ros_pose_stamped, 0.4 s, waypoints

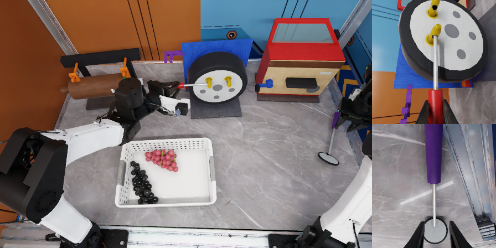R 358 -487 74, -16 5 -99, -46 -89 3, 34. L 453 66 180, 73 -65 -23, -31 -1 -95, 18. Camera -5 -11 720, 50 7 -86, 3 -100 -6
right_pose: {position: {x: 0.3576, y: -0.4874, z: 0.0739}, orientation: {x: -0.968, y: 0.236, z: 0.082, w: 0.004}}
right_gripper: {position: 0.0336}
left_pose: {position: {x: 0.4531, y: 0.0662, z: 0.1796}, orientation: {x: -0.395, y: 0.676, z: -0.591, w: 0.193}}
left_gripper: {position: 0.0177}

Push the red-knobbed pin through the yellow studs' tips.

right_pose: {position: {x: 0.3577, y: -0.4874, z: 0.0740}, orientation: {x: -0.968, y: 0.236, z: 0.082, w: 0.003}}
right_gripper: {position: 0.0324}
left_pose: {position: {x: 0.4535, y: 0.0548, z: 0.1746}, orientation: {x: -0.395, y: 0.680, z: -0.588, w: 0.189}}
left_gripper: {position: 0.0000}
